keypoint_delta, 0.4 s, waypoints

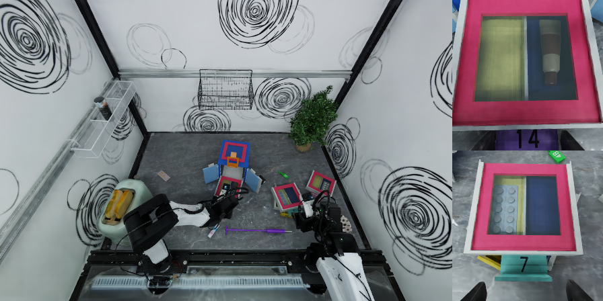R 333 806 307, -16 74 66, 97 0 23, 70. L -1 868 383, 17 77 61, 97 -1 -26, 56. Camera 888, 0 77 64, 100 -1 0

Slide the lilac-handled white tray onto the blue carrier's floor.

R500500500496500499504500501 L506501512478503506506501494
